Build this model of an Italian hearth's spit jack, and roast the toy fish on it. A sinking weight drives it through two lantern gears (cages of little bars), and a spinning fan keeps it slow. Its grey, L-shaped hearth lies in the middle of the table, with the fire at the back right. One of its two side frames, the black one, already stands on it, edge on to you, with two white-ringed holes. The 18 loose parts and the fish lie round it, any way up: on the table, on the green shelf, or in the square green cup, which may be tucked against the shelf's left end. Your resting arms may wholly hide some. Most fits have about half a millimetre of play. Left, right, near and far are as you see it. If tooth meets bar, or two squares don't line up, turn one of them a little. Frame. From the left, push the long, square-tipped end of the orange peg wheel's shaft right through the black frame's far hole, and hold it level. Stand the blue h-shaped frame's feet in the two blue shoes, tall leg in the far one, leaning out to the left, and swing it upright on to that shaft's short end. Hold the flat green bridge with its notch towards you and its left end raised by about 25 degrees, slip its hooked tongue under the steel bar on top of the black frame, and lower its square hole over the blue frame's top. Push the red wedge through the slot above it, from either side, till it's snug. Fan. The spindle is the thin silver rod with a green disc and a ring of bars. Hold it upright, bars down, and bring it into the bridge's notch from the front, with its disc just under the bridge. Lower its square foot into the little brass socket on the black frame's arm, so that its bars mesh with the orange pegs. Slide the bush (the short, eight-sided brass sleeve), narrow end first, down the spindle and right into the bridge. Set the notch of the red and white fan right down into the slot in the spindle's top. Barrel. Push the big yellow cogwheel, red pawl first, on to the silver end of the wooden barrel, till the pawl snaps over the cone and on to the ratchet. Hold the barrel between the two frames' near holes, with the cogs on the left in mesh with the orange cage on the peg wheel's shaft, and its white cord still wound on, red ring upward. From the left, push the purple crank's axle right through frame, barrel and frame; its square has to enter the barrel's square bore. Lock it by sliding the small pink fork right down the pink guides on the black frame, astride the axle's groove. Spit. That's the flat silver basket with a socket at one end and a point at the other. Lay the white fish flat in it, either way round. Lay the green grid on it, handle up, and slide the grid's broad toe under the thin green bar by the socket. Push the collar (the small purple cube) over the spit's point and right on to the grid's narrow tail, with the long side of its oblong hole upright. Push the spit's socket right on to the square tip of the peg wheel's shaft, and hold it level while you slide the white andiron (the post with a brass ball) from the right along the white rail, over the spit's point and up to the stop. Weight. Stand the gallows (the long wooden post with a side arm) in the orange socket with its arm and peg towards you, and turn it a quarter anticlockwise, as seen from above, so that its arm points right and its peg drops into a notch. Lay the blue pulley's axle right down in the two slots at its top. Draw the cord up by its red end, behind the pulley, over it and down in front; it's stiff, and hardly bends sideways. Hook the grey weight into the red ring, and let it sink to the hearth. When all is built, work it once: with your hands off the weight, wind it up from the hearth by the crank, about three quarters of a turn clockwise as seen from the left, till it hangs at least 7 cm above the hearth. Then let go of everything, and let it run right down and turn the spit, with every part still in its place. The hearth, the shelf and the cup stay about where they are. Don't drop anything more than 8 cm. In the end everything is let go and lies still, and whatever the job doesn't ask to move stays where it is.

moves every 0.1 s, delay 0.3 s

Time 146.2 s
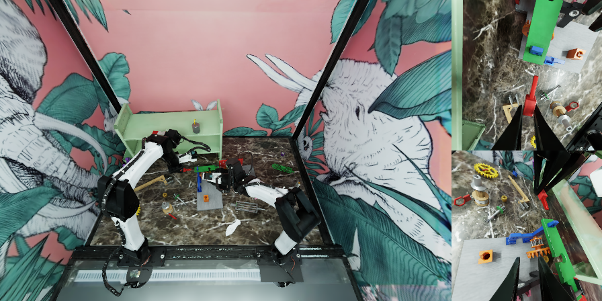C551 R483693358421553532510459591025 L448687366517598509537502407015

L509504504497501498490
L508505501497501498490
L507504498497501498490
L506504496497501498490
L505504497497501498490
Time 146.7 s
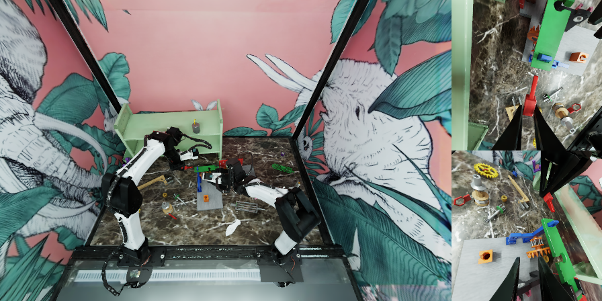C551 R483693358421553532510459591025 L449687370517598509537502407015

L505504497497501498490
L506504497497501498490
L505504497
L503502498
hold
